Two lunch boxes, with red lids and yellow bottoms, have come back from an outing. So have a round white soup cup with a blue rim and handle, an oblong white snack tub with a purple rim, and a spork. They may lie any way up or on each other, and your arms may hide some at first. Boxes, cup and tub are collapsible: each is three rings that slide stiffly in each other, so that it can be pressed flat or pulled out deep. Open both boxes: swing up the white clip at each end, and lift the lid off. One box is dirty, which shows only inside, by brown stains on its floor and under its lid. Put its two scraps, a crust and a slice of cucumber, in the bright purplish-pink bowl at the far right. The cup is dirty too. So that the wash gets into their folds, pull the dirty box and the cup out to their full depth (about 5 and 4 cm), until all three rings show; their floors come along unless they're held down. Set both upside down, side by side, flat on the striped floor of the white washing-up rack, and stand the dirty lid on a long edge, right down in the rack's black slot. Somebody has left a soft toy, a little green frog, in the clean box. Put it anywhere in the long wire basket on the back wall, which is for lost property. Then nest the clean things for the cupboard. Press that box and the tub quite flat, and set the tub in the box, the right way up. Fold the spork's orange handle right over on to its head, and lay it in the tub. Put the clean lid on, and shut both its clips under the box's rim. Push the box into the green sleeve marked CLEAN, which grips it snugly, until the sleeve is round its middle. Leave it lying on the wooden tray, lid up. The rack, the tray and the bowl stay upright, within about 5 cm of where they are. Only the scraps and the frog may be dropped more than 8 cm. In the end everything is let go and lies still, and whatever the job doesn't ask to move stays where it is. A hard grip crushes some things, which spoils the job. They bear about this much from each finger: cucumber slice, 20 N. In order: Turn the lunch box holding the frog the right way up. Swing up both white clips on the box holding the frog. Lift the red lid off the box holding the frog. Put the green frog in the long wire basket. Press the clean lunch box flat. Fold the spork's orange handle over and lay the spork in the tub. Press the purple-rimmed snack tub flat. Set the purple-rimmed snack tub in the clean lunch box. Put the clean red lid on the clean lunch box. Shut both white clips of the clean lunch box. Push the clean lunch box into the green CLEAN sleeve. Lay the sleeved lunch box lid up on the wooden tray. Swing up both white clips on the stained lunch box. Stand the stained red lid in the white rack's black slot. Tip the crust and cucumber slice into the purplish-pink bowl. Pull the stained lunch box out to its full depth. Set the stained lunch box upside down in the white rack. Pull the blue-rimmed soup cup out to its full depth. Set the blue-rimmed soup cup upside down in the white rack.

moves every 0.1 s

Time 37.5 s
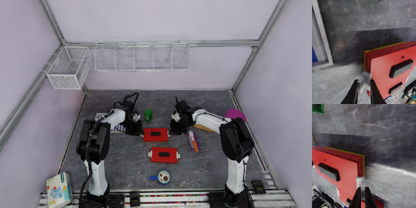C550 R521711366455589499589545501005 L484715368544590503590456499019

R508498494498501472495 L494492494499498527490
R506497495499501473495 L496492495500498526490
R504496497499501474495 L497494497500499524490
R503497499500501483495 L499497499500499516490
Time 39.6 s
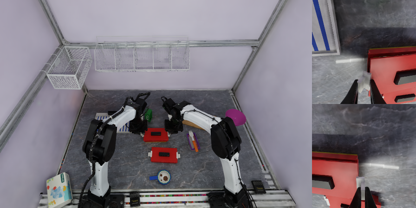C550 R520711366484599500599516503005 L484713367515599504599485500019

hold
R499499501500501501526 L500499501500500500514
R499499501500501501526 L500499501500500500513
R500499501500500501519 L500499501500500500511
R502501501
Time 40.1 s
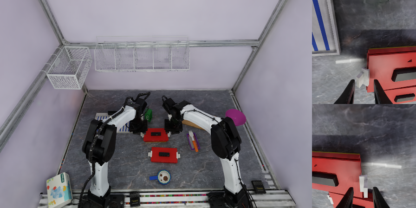C550 R519710366482598499598518500029 L484713367516599504599484500030

R503501501
R503501501
R504502499500498498500 L498500498498500501500
R506502496499498497500 L497501495497500501500
R509484498500498498500 L494482492496500502500
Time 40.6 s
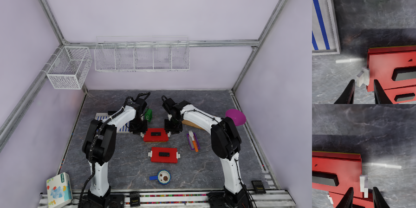C550 R519710366482598499598518501029 L484713367515599503599485500030

R513466499501498498500 L492463489495499503500
R528457500510492499500 L505448492496499506540
R542453499519486501500 L517443493497498510540
R562457492524481500500 L534460494497498513529
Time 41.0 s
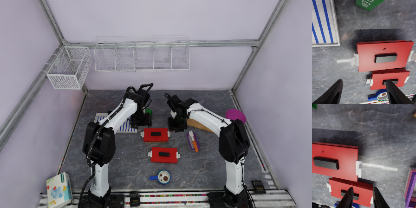C550 R527700364481598505598519510029 L490694369515599508599485497071

R568462491526479499500 L542483494496497516509
R567469492527476499500 L535519495493496517505
R566473492527475498500 L525537498493495516500
R565475491527474498500 L506541498494494512500
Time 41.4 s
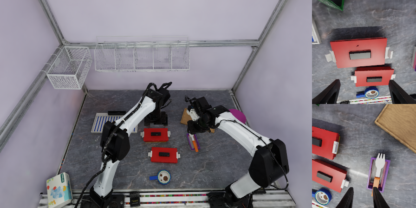C550 R550690358477594524594514532029 L506694367506600506600494494077

R562474489527474498500 L495537502496494509500
R555475490525476499500 L491526503498495506500
R549478490522478499500 L492520504499496505500
R538483493518481499500 L493515505499496505500
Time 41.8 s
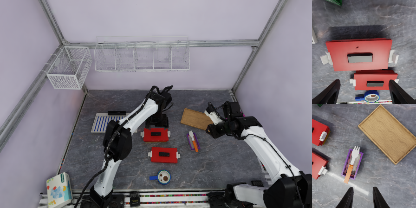C550 R572682355474587542588504548029 L506698367503600504600497496077

R530488493515483499500 L492514504499496505500
R513494495509486500500 L492513503499497505500
R502499495505489500500 L492514503499497505500
R495502496502492501500 L493513502498497504500
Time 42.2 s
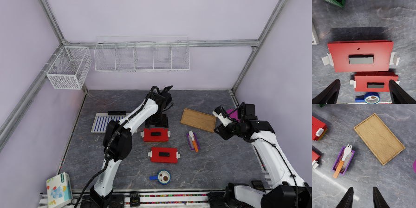C550 R579679354471583548583497555029 L505699368501600505600499497077

R494503496501495501500 L494512501498498503500
R496503496500497501500 L496508501498499502500
R496503496 L497503500
R497501497
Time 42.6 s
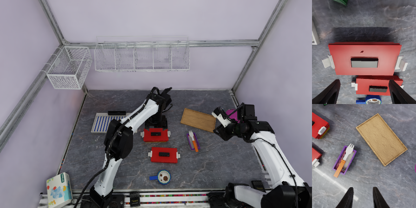C550 R578680353469583547582498558029 L504702368499600503600501499077

R498500498 L500498500
hold
hold
hold
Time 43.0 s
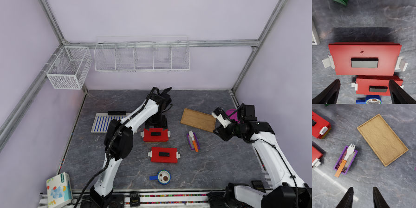C550 R578680353468583547581498558029 L504702368499600503600501499077

hold
L501498500
L501498500
hold
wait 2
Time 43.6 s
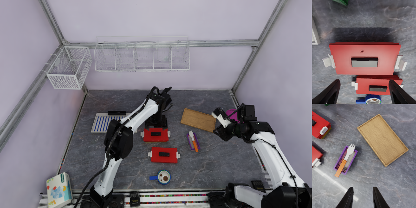C550 R578680353468583547581498558029 L504702368499600504600501499077

hold
L502509502501500499500
L504518504502500499500
L504518504
L502519503
L502518502
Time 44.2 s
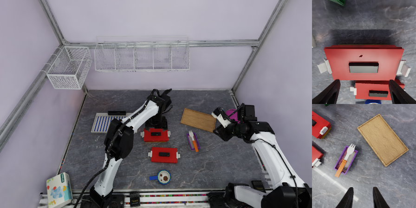C550 R578680353468583547581498559029 L504706368499600504600501499077

L501519500501500500500
L501512501
L502509502
L501510501
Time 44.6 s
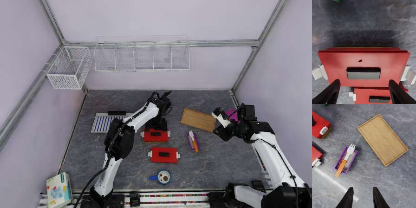C550 R578680353468583547581498559029 L504710368499600504600501499077

L500512499500500500500
L500512500
L500512500
L499513499
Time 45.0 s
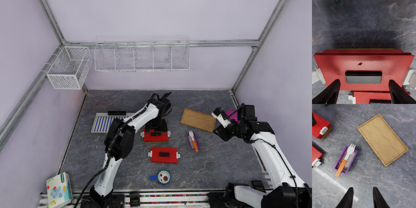C550 R578680353468583547581498559029 L504712368499600504600501499077

L499510499
L500507499
L500506500
L500505499
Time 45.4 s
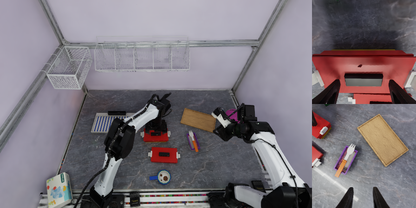C550 R578680353468583547581498559029 L504713368499600504600501499077

L499505499
L499504499
L500502500
hold
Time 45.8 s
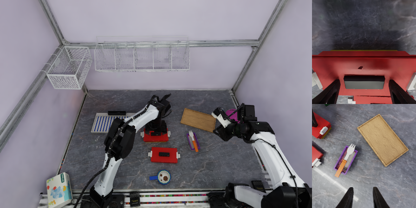C550 R578680353468583547581498559029 L504714368499600504600501499077

hold
hold
hold
L499500500500500501494
L499500500500500501494
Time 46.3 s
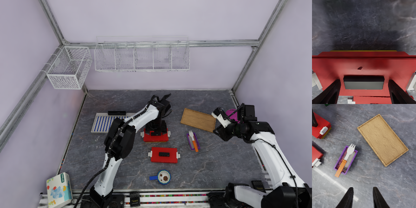C550 R578680353468583547581498559029 L504714368499600504600501499074

L500500500500500501488
L499500500500500501488
L500500500500500500488
L500500499499500500488
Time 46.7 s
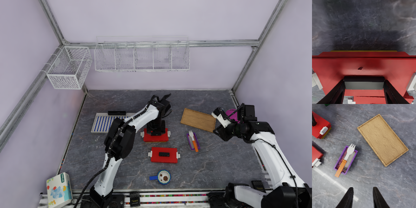C550 R578680353468583547581498559029 L504714368499600504600501499060

L500500499499500500488
L500500499499500500494
L500500499499500500494
L500500499499500500494
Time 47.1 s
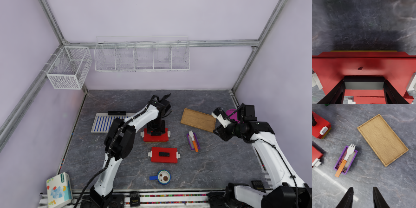C550 R578680353468583547581498559029 L504714368499600504600501499060

L500500499499500500504
hold
hold
L497485495498500501500
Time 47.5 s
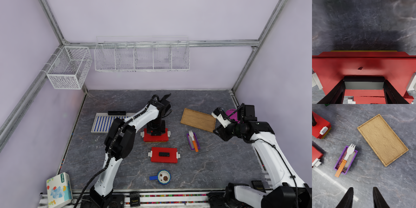C550 R578680353468583547581498559029 L504714368499600503600501499060

L494470491496500503500
L496456493498500502500
L499448497500500500500
L500448499501500499500
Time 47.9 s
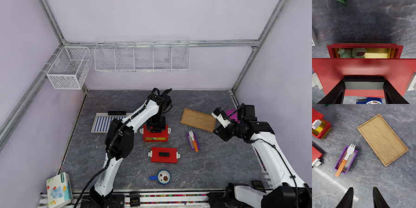C550 R578680353468583547581498559029 L504702368498600503600502499060

L500449499501500499500
L499467496
L497485493
L496497492
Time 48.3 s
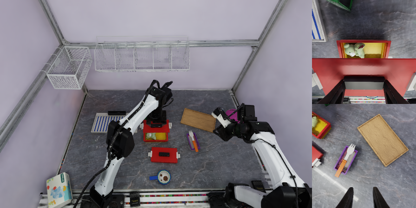C550 R578680353468583547581498559029 L504692369499600504600501499060

L499498495
L501497498
L502497499
L503496500
L502497500
L502497500
L502497500
L502497500
L501497501
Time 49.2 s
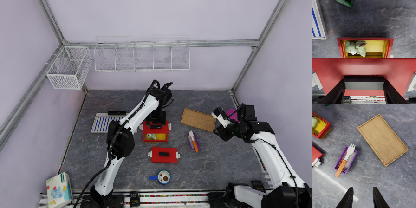C550 R578680353468583547581498559029 L503693368498600502600502499060

L501497501
L500497501
L500497500
L500497500
L500497500
L500497500
L500497500
L500497500
L500497500
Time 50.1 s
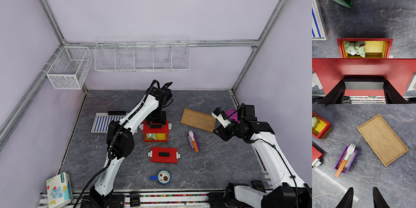C550 R578680353468583547581498559029 L504692368498600503600502499060

hold
hold
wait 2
L487500497502505499500
L474500493504510498500
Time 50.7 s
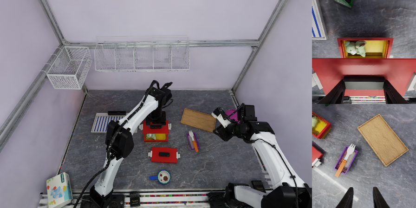C550 R578680353468583547581498559029 L502693366498600502600502498060

L459502487504514498500
L452503491506516497500
L447512491506518498500
L446522489504520499500
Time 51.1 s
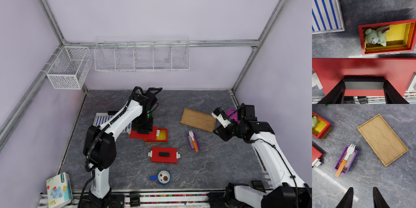C550 R578680353468583547581498559029 L484693358500600504599501487060

L445529488504521500500
L445532489504522500500
L445536490505522500500
L446538491505522500500
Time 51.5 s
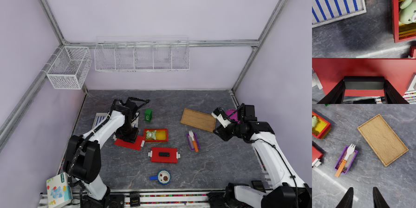C550 R578680353468583547581498559029 L465703350501600504596501472060

L451543492505520500500
L455547493504519501500
L472545497503514501500
L485540501501510501500
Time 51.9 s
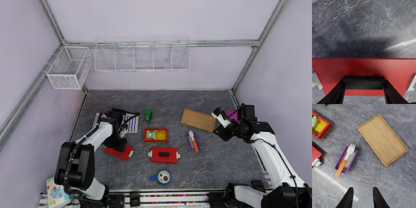C550 R578680353468583547581498559029 L451715344501600504592501462060

L496530505501507501500
L498526505500505501500
L497521502499504501500
L497516500498503501500
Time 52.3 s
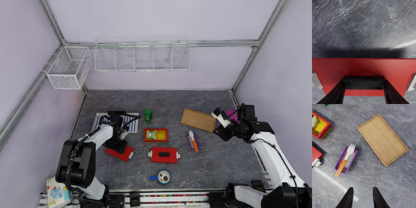C550 R578680353468583547581498559029 L451720345502600507591501458060

L497513500498502501500
L497512499497502501500
L497512498497502501500
L497512497496502501500
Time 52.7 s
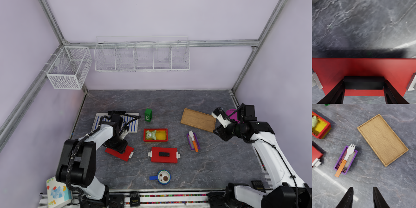C550 R578680353468583547581498558029 L451721345502600507591502458060

L497510497497501501500
L497506498
L498502499
hold
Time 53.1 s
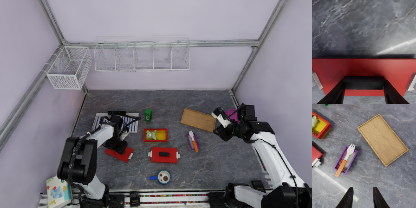C550 R578680353468583547581498558029 L450723345501600505590501457060

hold
hold
hold
L500501499499500500514
L500501499499500500514
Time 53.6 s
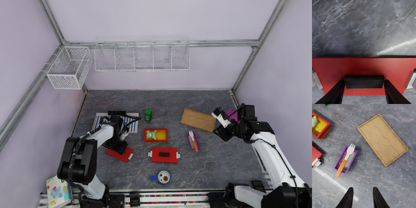C550 R578680353468583547581498558029 L450723345501600505590501457067

L500500499499500500510
hold
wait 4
L500500496498500501500
L499500494497500501500
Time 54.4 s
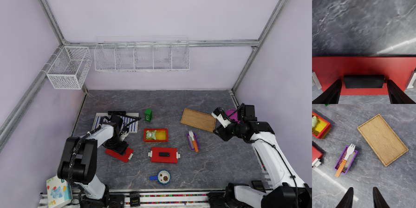C550 R578680353468583547581498558029 L450723344501600504590501457072

L500480493497501501500
L500460493497501500500
L515453506500512500494
L530454518503524499494
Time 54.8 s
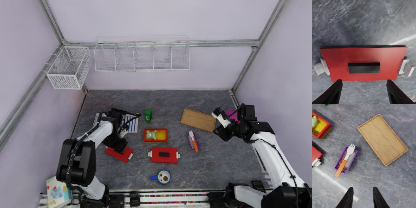C550 R578680353468583547581498558029 L451714345500600503588501453069

L546468522502536500488
L555479522499543500488
L556487522497546501488
L556487523497547501493
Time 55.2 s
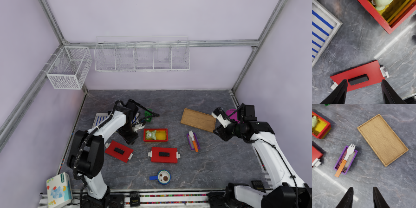C550 R578680353468583547581498558029 L469707354502600503561501421053

L556485524498547501500
L557483524499548501500
L555486524500545500500
L553489524501543500500
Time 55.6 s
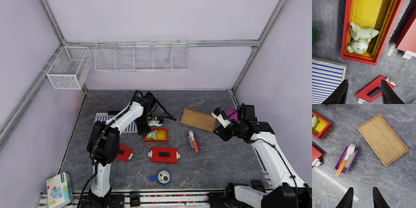C550 R578680353468583547581498558029 L488703364504600503519502402052

L535504514500529500500
L519518505499517501500
L505517496498508501500
L504510498500504500500
